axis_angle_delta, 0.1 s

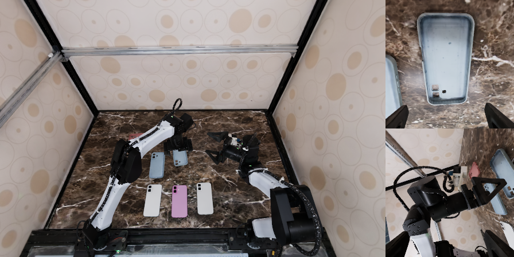R 340 -137 212, 54 83 -14, -31 5 -95, 94. L 384 7 67, 4 -3 -100, 14 -99 4, 94. Camera -133 -62 885, 64 0 -77, -1 -100 0

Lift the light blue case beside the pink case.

right position: -0.1 0.2 -0.1; rotation: -0.11 0.53 0.84 0.4; gripper: 9.5
left position: 1.6 0.4 0.8; rotation: -0.42 -0.87 -0.25 1.3; gripper: 9.4
